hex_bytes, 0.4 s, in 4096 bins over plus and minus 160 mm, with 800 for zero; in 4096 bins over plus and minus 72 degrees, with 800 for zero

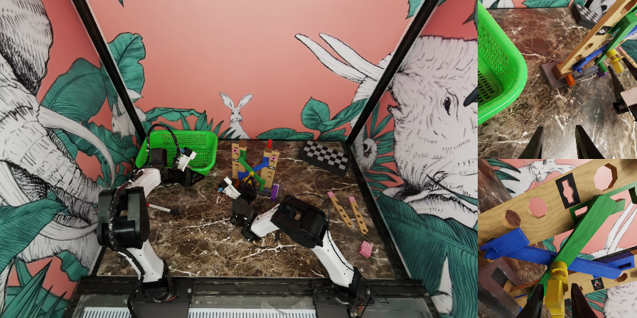R 52 751 506, 27 -1 96, 36 -93 -11, 27. L -159 737 521, 76 53 37, 63 -45 -64, 32. Camera 879, 1 77 64, 100 -1 0

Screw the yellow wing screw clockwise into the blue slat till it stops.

7F98018017FE7FD802F01800800800800800800A81
